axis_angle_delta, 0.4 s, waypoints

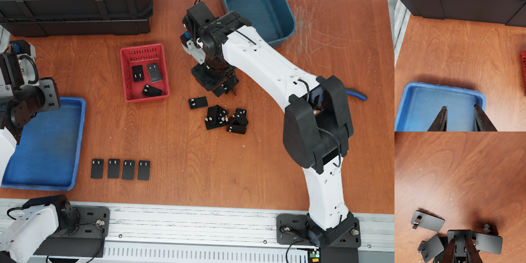R 361 -35 61, 5 3 -100, 68 -73 1, 14. L 293 350 131, 56 10 -82, 17 -99 0, 30. Camera 8 4 855, 26 -1 -96, 4 -100 2

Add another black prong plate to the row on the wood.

right position: 0.3 0.2 2.1; rotation: 0.50 -0.87 0.00 2.7; gripper: 0.6
left gripper: 3.0
